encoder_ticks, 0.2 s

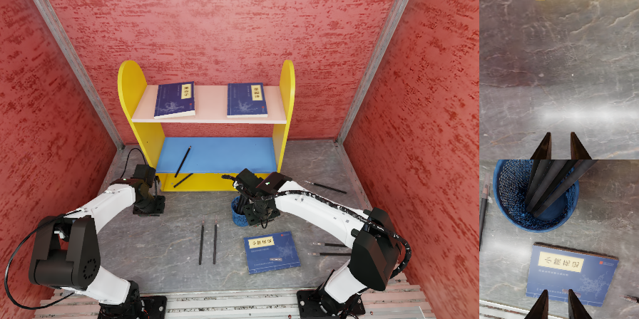R joints 46 90 74 -65 5 27, 228 -94 148, 18 4 -98, 31 -95 2, 19. L joints -5 89 56 -44 -1 -4, 309 283 75, 23 0 -97, -1 -100 0, 18. Camera -125 -22 855, 66 -2 -75, -3 -100 0
2570,3070,2892,1309,2109,2353,19,1992,3064,2686,1553,2035,1999,18

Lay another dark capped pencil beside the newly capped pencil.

2503,3018,2874,1292,2082,2221,19,1992,3064,2686,1553,2035,1999,19
